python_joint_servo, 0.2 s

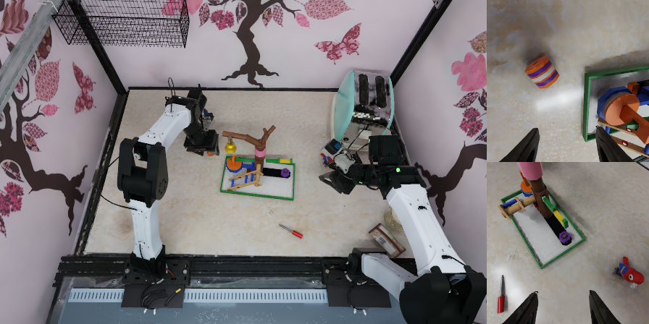R joints 1 62 50 -48 -31 -40, 258 -213 180, 43 52 -74, 76 -65 -1, 51. L joints -13 121 99 -67 16 -4, 388 159 81, -3 -27 -96, -16 -95 27, 56. Camera -120 42 918, 49 0 -87, 0 -100 0
right.servo_j([0.024, 1.091, 0.879, -0.838, -0.542, -0.704])
right.gripper.move(0.051)
left.servo_j([-0.231, 2.113, 1.734, -1.167, 0.280, -0.071])
left.gripper.move(0.056)

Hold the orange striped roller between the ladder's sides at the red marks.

right.gripper.move(0.052)
left.servo_j([-0.260, 2.215, 1.942, -1.313, 0.128, -0.339])
